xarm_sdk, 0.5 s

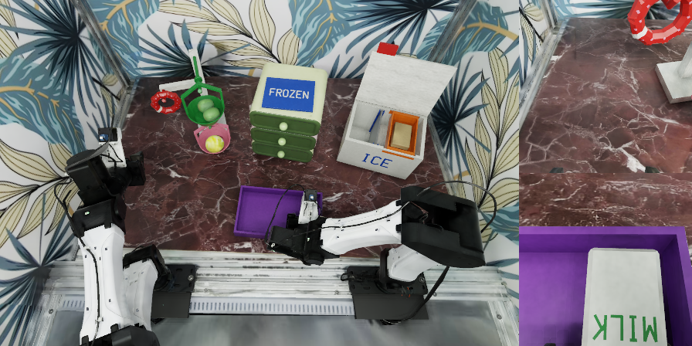R 168 -99 32, 71 -5 -70, -8 -100 -1, 56. L 266 363 210, 87 8 -48, 8 -100 -2, 45. Camera -127 11 844, 48 3 -88, 1 -100 -2
right.set_servo_cartesian([168.2, -98.9, 31.9, -179.1, -45.4, -5.5])
right.set_gripper_position(536)
left.set_servo_cartesian([265.9, 363.5, 210.0, -178.0, -61.1, 3.1])
left.set_gripper_position(425)

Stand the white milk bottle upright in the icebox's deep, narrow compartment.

right.set_servo_cartesian([168.5, -100.0, 32.7, -179.2, -45.9, -5.8])
right.set_gripper_position(311)
left.set_servo_cartesian([265.9, 363.4, 210.1, -178.0, -61.1, 3.0])
left.set_gripper_position(433)
